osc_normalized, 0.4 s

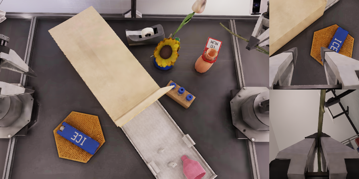R 120 -309 315, -62 77 -14, -25 -36 -90, 0. L 1 225 342, 0 -58 -82, -100 0 -1, 32. Camera -148 -5 773, 30 0 -95, 1 -100 1

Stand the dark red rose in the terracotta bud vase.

[0.176, 0.064, -0.013, -0.265, 0.643, -0.104, 1.00, 0.000, 0.000, 0.000, 0.000, 0.000, 0.000, -0.06]
